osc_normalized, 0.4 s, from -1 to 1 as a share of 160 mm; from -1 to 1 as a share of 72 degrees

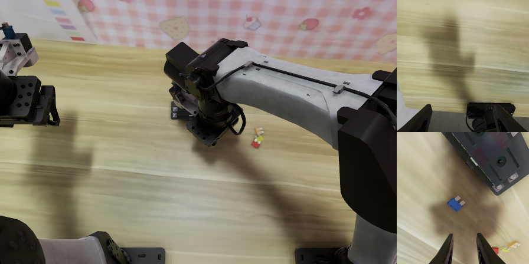R 268 28 41, -4 -4 -100, 73 -69 0, 31. L 237 347 190, 0 1 -100, 0 -100 -1, 76. Camera 43 61 622, 37 0 -93, 0 -100 0

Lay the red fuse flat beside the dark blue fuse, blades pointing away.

[-0.050, -0.345, -0.033, -0.011, -0.003, -0.562, 0.37, 0.000, 0.000, 0.000, 0.000, 0.000, 0.000, -0.60]
